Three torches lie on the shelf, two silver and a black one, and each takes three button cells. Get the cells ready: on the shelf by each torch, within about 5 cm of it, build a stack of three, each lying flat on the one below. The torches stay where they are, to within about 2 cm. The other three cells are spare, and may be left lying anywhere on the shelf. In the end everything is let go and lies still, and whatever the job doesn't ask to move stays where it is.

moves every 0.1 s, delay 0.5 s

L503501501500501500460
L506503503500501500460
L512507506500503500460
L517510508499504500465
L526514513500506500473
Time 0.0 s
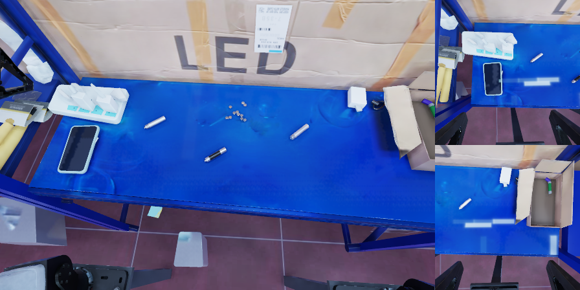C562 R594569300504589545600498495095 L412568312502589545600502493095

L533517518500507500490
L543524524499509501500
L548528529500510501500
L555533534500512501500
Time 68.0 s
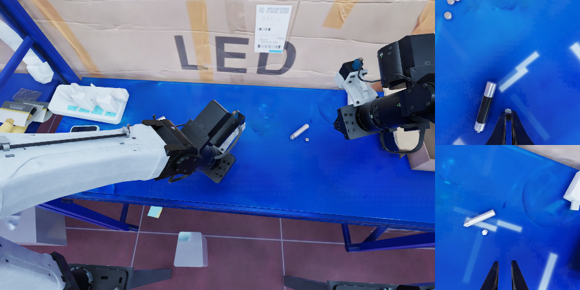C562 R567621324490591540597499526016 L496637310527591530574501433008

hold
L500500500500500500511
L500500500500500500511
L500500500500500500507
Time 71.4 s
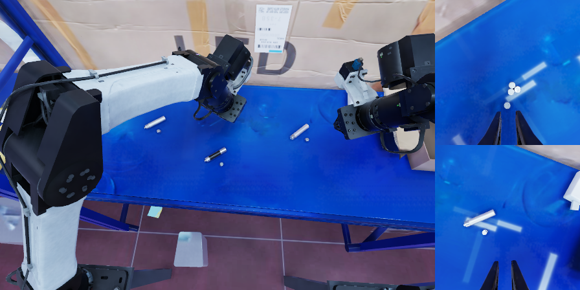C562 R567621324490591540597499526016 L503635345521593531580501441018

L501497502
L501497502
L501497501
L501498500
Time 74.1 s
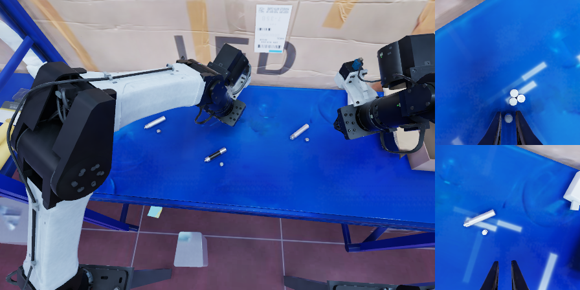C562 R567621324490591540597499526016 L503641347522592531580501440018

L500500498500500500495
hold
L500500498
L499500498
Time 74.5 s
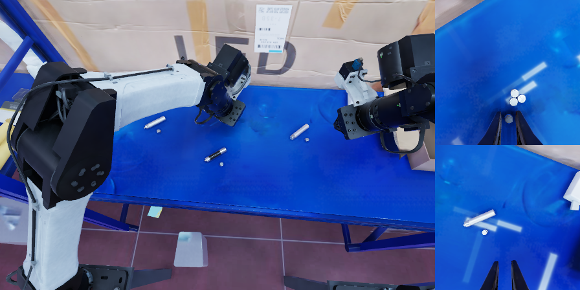C562 R567621324490591540597499526016 L503641347522592531580501440013

L501487501501500499500
L503473505503500497500
L505456506506500494500
L506439508509500492500
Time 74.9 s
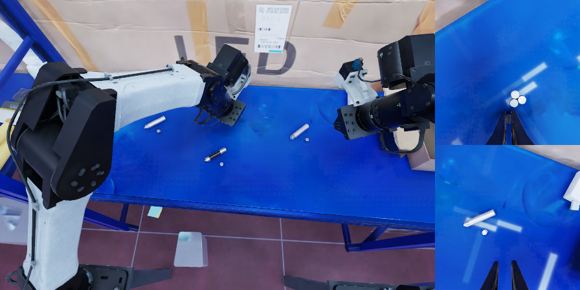C562 R567621324490591540597499526016 L503641347523592532580501440008

L504434497509501493500
L500437484507501495500
L495453464504502498500
L491467450501502500500
L491476437499503501500
L492477435500502501500
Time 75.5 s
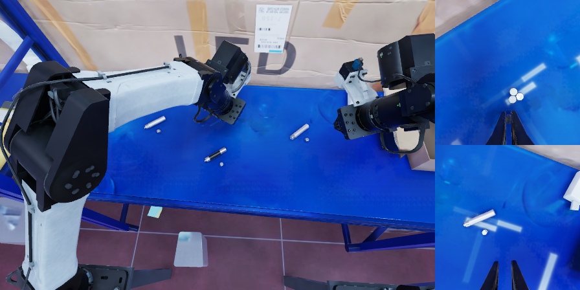C562 R567621324490591540597499526016 L503636347524591533580501440008

L491482440501501500500
L490488445502500500500
L493503463502499500500
L498514480502499499500
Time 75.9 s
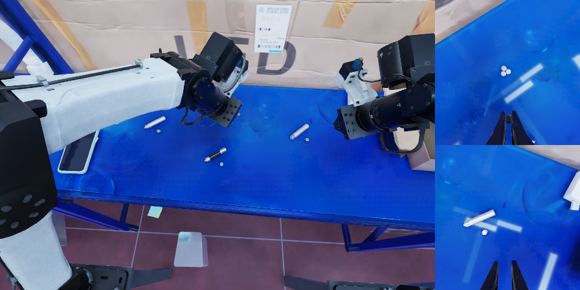C562 R567621324490591540597499526016 L499626332526591532577500436008

L504515497504498497500
L507512505505498497500
L510505510505498496500
L510502510505498497500
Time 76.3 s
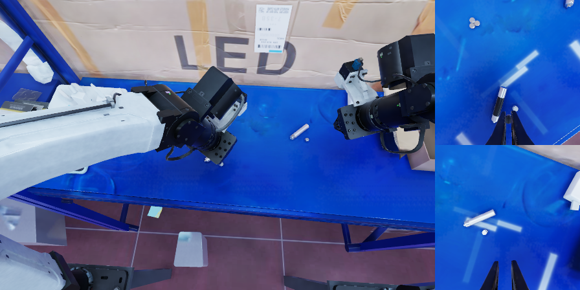C562 R567621324490591540597499526016 L495627313524593527574500433008

L509498508504498497500
L507495507504498498500
L506495507503498498500
L506495506503498498500
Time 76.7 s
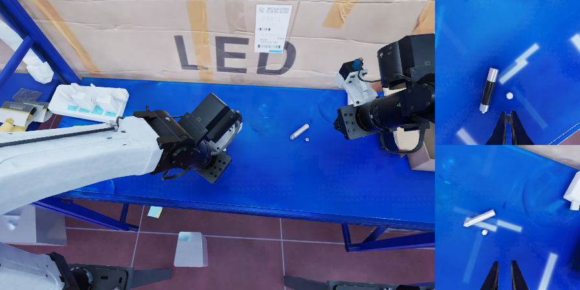C562 R567621324490591540597499526016 L493634308523594525574500432008

L506495506503498498500
L505495505503498499500
L505496505503499499500
L504496504
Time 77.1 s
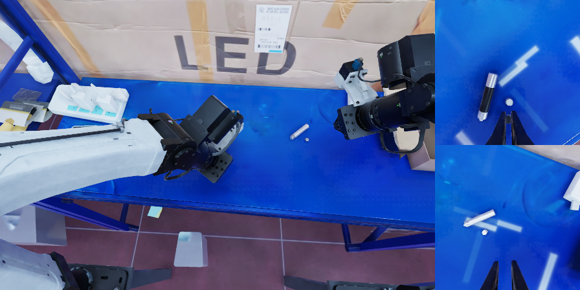C562 R567621324490591540597499526016 L494635308524593526574500432008

L504496504
L503496503
L503496502
L503497501
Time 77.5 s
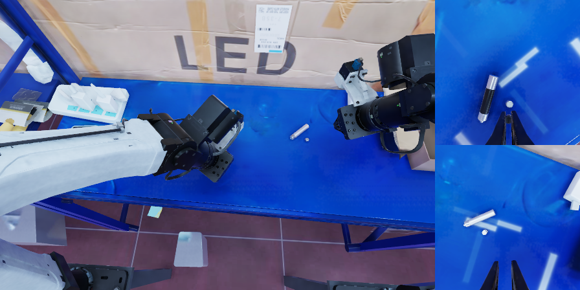C562 R567621324490591540597499526016 L494635309524593528574500433008

L502497501
hold
hold
hold
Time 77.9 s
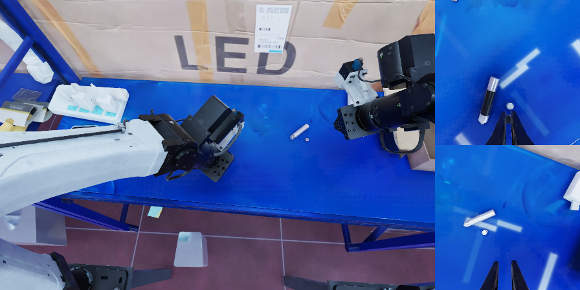C562 R567621324490591540597499526016 L495635309524593529574501433008

L501503500
L501507501
L501510501
L501512500
L501512499
L500513499
L499512498
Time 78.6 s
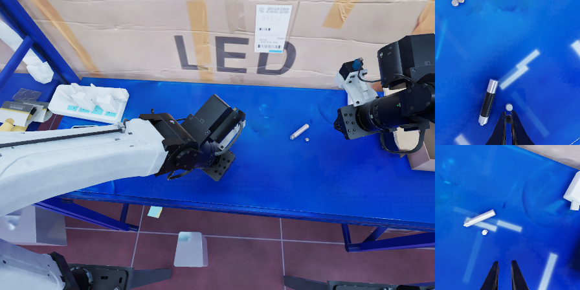C562 R567621324490591540597499526016 L496634310525592529574501433008

L497511497
L496509496
L495508495
L494508495
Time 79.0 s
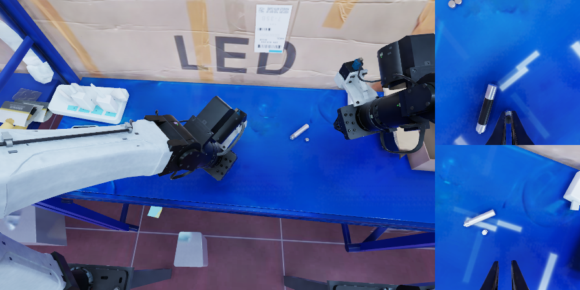C562 R567621324490591540597499526016 L497636311526592530574501433008

L494509495
L495507495
L497505497
L498502499
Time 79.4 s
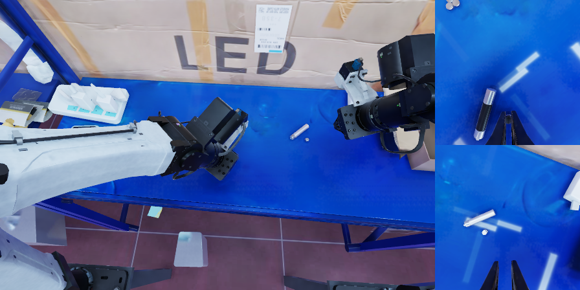C562 R567621324490591540597499526016 L498637311526591531574501433008

L499501499
hold
hold
L500500500500499500508
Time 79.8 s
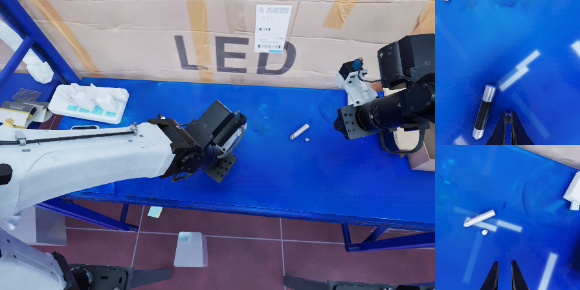C562 R567621324490591540597499526016 L496639310525592529574501433008

L500500500500499500508
L500500500500500500506
hold
hold
hold
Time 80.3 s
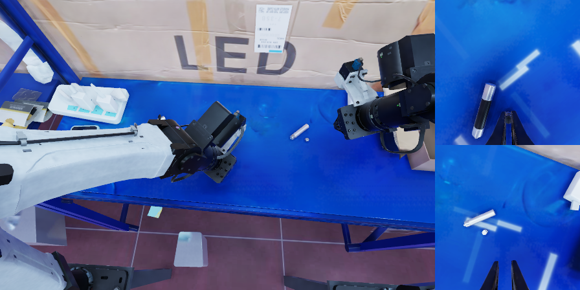C562 R567621324490591540597499526016 L496639310525592529574501433010

L502491502502501498500
L504481504504501496500
L506469506506501494500
L508457507508501491500
L501448507506497493500
L492445506503492496500
L472452507499486500500
L455458508497481502500
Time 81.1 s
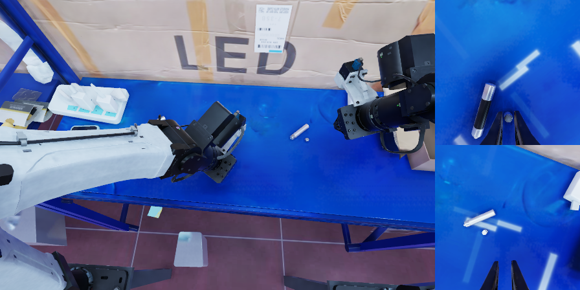C562 R567621324490591540597499526016 L496638310526592530575501433015

L443470508496480503500
L442478508496480504500
L453486504497484503500
L462491500497488503500
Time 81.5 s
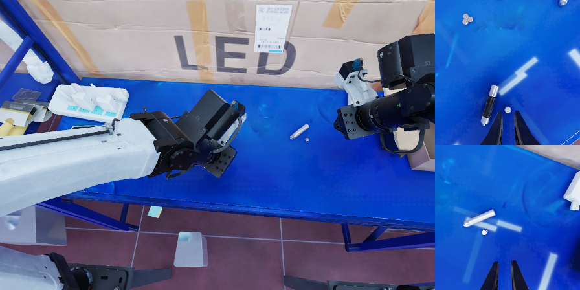C562 R567621324490591540597499526016 L496626311529589534577500436015

L472494498497492502500
L479493498498494502500
L486492499499496501500
L490492499
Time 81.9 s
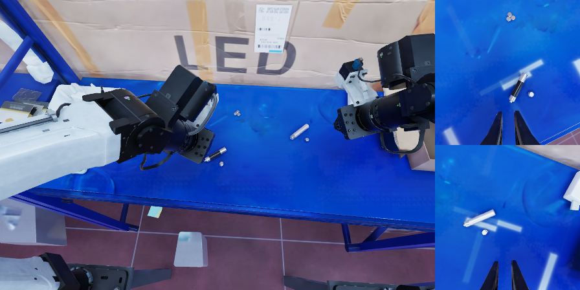C562 R567621324490591540597499526016 L482620314521591536587500451015

L492491500
L493490500
L494490500
L494490500
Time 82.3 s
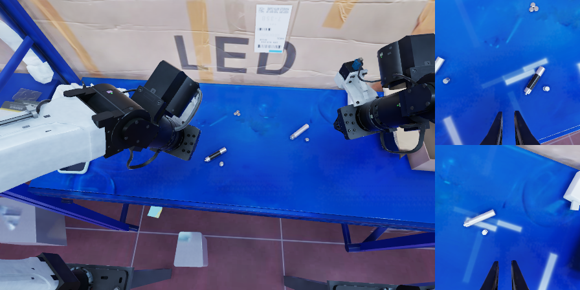C562 R567621324490591540597499526016 L476620314515593535591501457015

L495491501
L497494501
L499497501
hold
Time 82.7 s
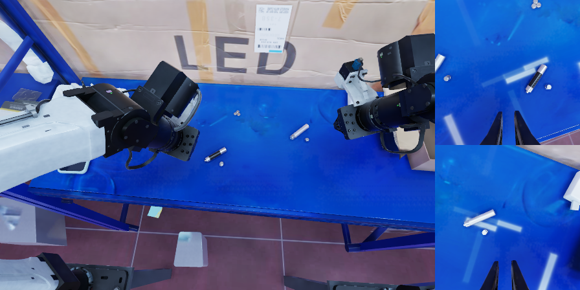C562 R567621324490591540597499526016 L475620314514593534591501458015

hold
L501498502
L501498502
L501498502
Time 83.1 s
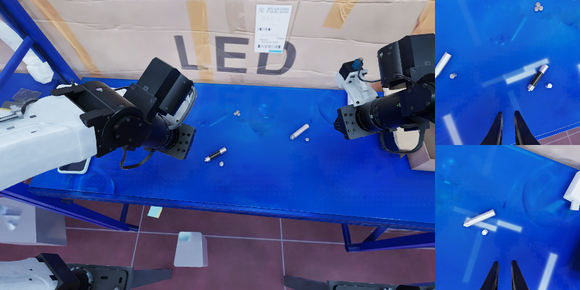C562 R567621324490591540597499526016 L473618314514593535591501460015

L502498502
L502498501
L502499501
L501500500
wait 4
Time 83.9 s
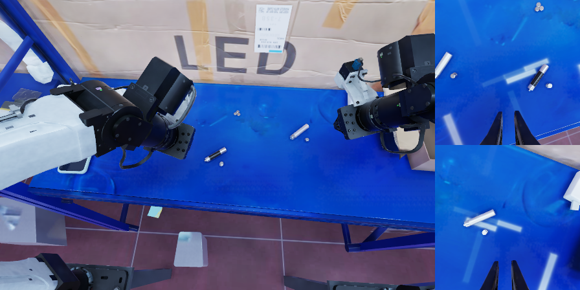C562 R567621324490591540597499526016 L473618314514593535592501460015

hold
hold
hold
hold
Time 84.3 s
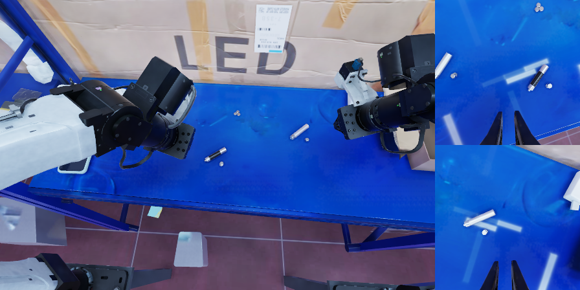C562 R567621324490591540597499526016 L473618314514593535592501460015

hold
hold
hold
hold
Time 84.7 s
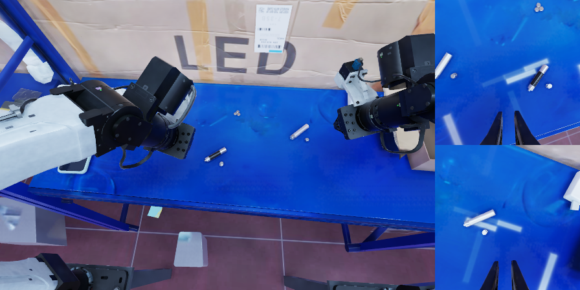C562 R567621324490591540597499526016 L473618314514593535592501460015

done
